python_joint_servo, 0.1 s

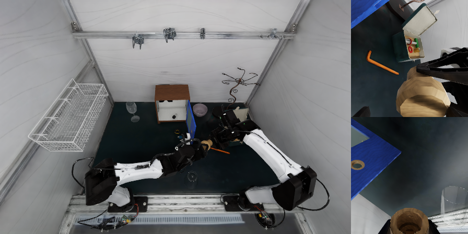R joints 23 79 74 -64 -22 82, 257 -130 200, 18 47 -87, -78 -47 -42, 37. L joints -66 83 49 12 -16 -69, 223 -79 199, 61 -70 -37, -13 -55 82, 80. Camera -130 65 883, 64 -1 -77, -1 -100 1
right.servo_j([0.396, 1.381, 1.291, -1.110, -0.378, 1.428])
right.gripper.move(0.037)
left.servo_j([-1.154, 1.452, 0.850, 0.205, -0.271, -1.198])
left.gripper.move(0.080)

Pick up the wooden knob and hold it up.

right.servo_j([0.396, 1.382, 1.291, -1.109, -0.378, 1.428])
right.gripper.move(0.000)
left.servo_j([-1.138, 1.530, 0.913, 0.265, -0.252, -1.169])
left.gripper.move(0.079)
